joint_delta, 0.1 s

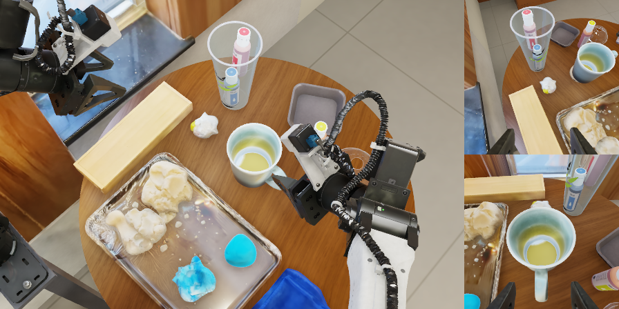R joints 25 124 98 -29 -48 -48, 416 25 134, 3 83 -56, 100 -3 0, 49. L joints 8 58 55 -40 22 20, 301 291 242, 72 -27 -64, -35 -94 0, 49. Camera 140 -116 851, 29 29 -91, 70 -72 0

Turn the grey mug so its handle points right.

R502498489500513497501 L500500500500500500501
